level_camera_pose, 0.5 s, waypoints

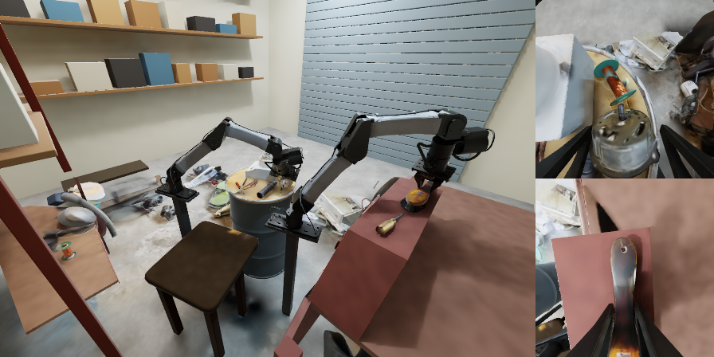R 544 394 639, 19 96 20, 66 2 -75, 30. L 96 536 975, 25 77 59, 90 3 -43, 92. Camera 592, 0 49 87, 100 0 0
R636599410519596520566502425030 L524634494525577559590503457092

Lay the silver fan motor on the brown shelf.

R637600410520596519566502425000 L524637495525578558591502459092
